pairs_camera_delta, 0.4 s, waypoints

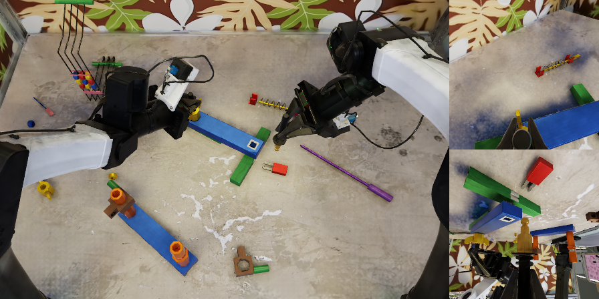R 111 -34 677, -69 47 55, 22 86 -46, 12. L -66 -100 754, 62 -32 72, 71 62 -33, 12. Camera 720, -1 -48 -88

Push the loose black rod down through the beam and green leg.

R: position x=+0 y=+0 z=+0 grip=-12 | L: position x=-1 y=+8 z=+10 rotation rx=-1.5 ry=-0.8 rz=+0.5 grip=-12
